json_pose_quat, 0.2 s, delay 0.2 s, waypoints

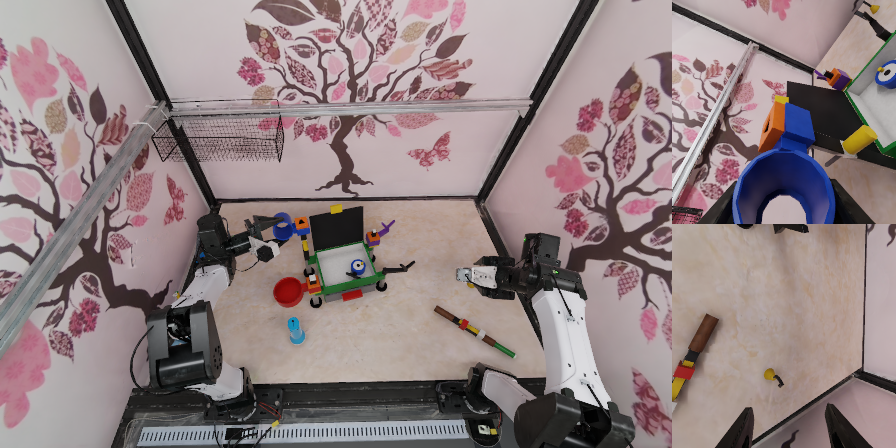R 254 -332 205, 56 18 -81, 83 -10 55, 54. L 384 206 261, 45 -89 -8, -39 -12 -91, 57. Camera -125 60 888, 64 -1 -77, -3 -100 -1
{"right": {"position": [0.254, -0.332, 0.205], "rotation": [0.132, 0.689, 0.657, 0.278], "gripper": 0.054}, "left": {"position": [0.384, 0.206, 0.261], "rotation": [0.020, -0.312, 0.664, -0.679], "gripper": 0.057}}

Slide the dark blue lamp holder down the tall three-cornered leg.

{"right": {"position": [0.254, -0.332, 0.206], "rotation": [0.131, 0.687, 0.659, 0.276], "gripper": 0.055}, "left": {"position": [0.387, 0.207, 0.248], "rotation": [0.012, -0.315, 0.664, -0.678], "gripper": 0.016}}
